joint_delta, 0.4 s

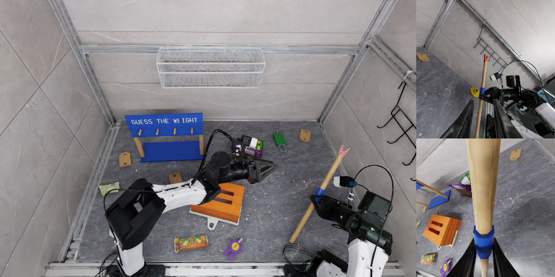R joints -35 35 32 -48 -40 -6, 209 -321 167, 76 25 -60, -4 -90 -43, 22. L joints -49 104 61 45 31 -44, 275 -149 279, 16 -98 6, -74 -8 67, 31. Camera -121 65 891, 64 -1 -77, -1 -100 1

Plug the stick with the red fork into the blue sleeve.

R397455417648572619478 L495505506494492500501
